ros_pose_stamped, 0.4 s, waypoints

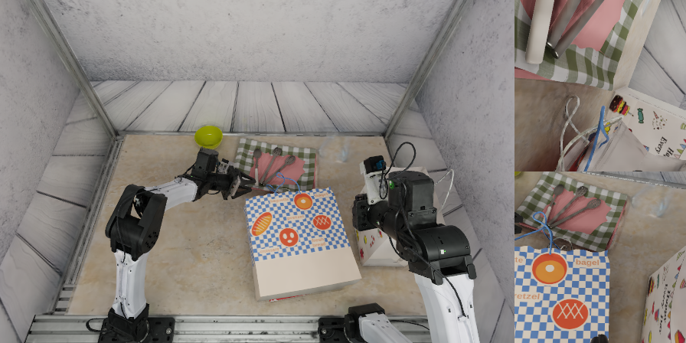R 234 -263 360, 72 15 -68, 21 -98 0, 0. L 436 -4 98, 19 -88 -44, 32 -37 87, 35. Camera -102 -17 959, 57 -1 -82, 0 -100 1
right_pose: {position: {x: 0.2337, y: -0.2627, z: 0.3605}, orientation: {x: -0.912, y: -0.095, z: -0.397, w: 0.041}}
right_gripper: {position: 0.0000}
left_pose: {position: {x: 0.4363, y: -0.0037, z: 0.0984}, orientation: {x: 0.828, y: 0.188, z: -0.005, w: 0.528}}
left_gripper: {position: 0.0348}

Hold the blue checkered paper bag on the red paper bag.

right_pose: {position: {x: 0.2338, y: -0.2627, z: 0.3605}, orientation: {x: -0.912, y: -0.095, z: -0.398, w: 0.040}}
left_pose: {position: {x: 0.4357, y: -0.0039, z: 0.0888}, orientation: {x: 0.832, y: 0.189, z: -0.013, w: 0.522}}
left_gripper: {position: 0.0335}
